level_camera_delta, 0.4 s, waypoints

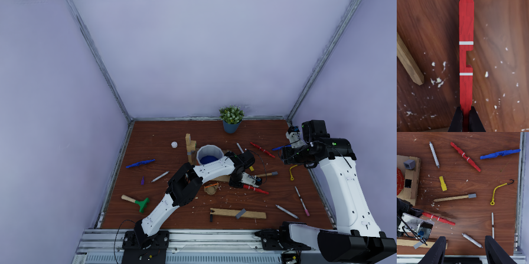R 367 627 366, 1 92 40, 100 -1 0, 50. L 194 863 347, 28 96 -7, -32 3 -95, 10. Camera 895, -2 77 64, 100 3 0

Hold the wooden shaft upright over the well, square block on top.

R500500500500500500499 L490521495496501505490
